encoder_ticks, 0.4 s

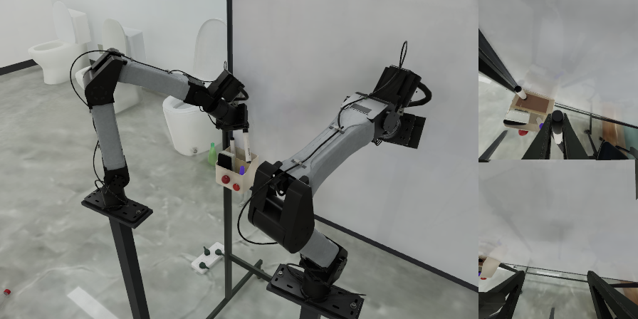R joints -18 50 66 -47 -14 -11, 272 -357 1267, 86 -3 -51, -1 -100 3, 92. L joints -39 90 64 -19 -19 -48, 368 79 1111, 72 -18 -67, 12 -92 38, 16. Camera -575 -426 1695, 73 40 -56, 49 -87 1
1841,2622,2797,1510,1886,1922,92,1600,3068,2774,1834,1836,1501,16

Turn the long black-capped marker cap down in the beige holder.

1907,2580,2736,1555,1885,1978,52,1662,3015,2794,1751,2006,1335,0
